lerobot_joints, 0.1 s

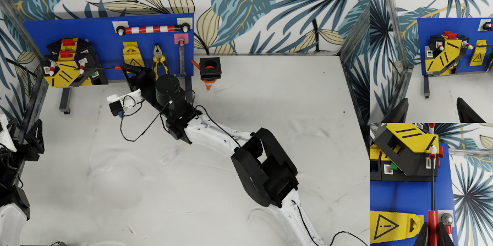R joints 43 138 105 37 -4 -95, 500 181 238, 68 73 7, -9 -1 100, 13. L joints 38 66 24 35 41 4, 333 421 227, 99 -6 -10, -6 -100 0, 62. Camera -10 -2 861, 48 2 -88, 1 -100 -2
{"right_j1.pos": 42.9, "right_j2.pos": 138.2, "right_j3.pos": 105.5, "right_j4.pos": 37.5, "right_j5.pos": -3.6, "right_j6.pos": -94.6, "right_grip.pos": 14, "left_j1.pos": 37.8, "left_j2.pos": 65.8, "left_j3.pos": 24.1, "left_j4.pos": 35.0, "left_j5.pos": 40.7, "left_j6.pos": 4.2, "left_grip.pos": 68}

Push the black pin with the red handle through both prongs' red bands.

{"right_j1.pos": 43.9, "right_j2.pos": 140.5, "right_j3.pos": 109.4, "right_j4.pos": 35.7, "right_j5.pos": -2.7, "right_j6.pos": -95.2, "right_grip.pos": 0, "left_j1.pos": 37.8, "left_j2.pos": 65.8, "left_j3.pos": 24.1, "left_j4.pos": 35.0, "left_j5.pos": 40.7, "left_j6.pos": 4.2, "left_grip.pos": 68}
